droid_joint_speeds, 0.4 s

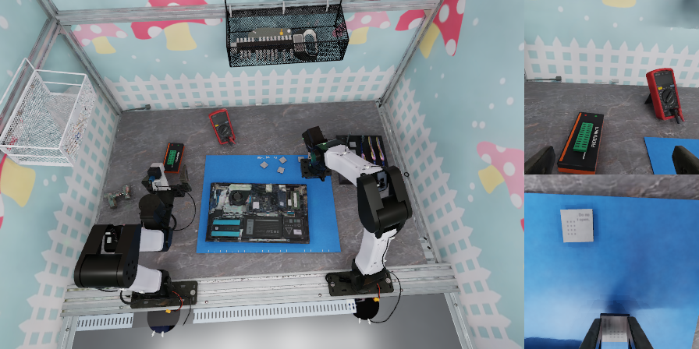R joints 16 110 74 -41 4 16, 384 -202 30, 23 0 -97, 0 -100 0, 22. L joints -3 88 12 74 1 -4, 368 284 138, 100 -7 -5, -7 -99 8, 94. Camera -95 10 948, 47 -3 -88, -6 -100 0

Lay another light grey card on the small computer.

[-0.46, 0.48, 1.02, -0.55, -0.09, -0.36, 1.00, 0.00, 0.00, 0.00, 0.00, 0.00, 0.00, 0.00]
